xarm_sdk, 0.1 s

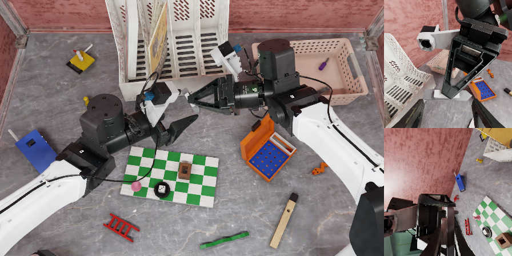R 353 -3 250, 1 97 -25, 27 -25 -93, 16. L 343 20 241, 55 -81 -21, -84 -54 -8, 64. Camera 12 -6 847, 42 1 -91, 2 -100 -1
right.set_servo_cartesian([353.2, -3.3, 249.6, -105.1, -15.4, 3.3])
right.set_gripper_position(146)
left.set_servo_cartesian([342.9, 20.3, 241.3, -159.8, -77.3, -76.7])
left.set_gripper_position(578)

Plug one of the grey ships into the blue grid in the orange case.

right.set_servo_cartesian([351.2, -3.2, 245.9, -105.5, -13.9, 3.7])
right.set_gripper_position(0)
left.set_servo_cartesian([343.6, 18.7, 255.3, -148.8, -78.9, -88.0])
left.set_gripper_position(594)
